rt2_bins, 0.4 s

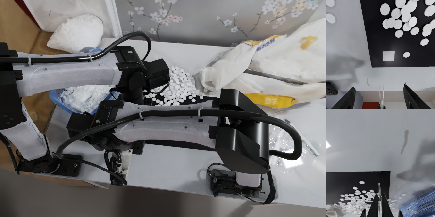R 71 41 88, 19 -2 -98, 4 100 -1, 3. L 141 41 86, -19 2 -98, -4 -100 -1, 67. Camera -106 -81 704, 44 6 -90, 11 -99 -1

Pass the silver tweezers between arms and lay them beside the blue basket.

0 128 128 128 128 128 128 255 128 128 128 128 128 128 67
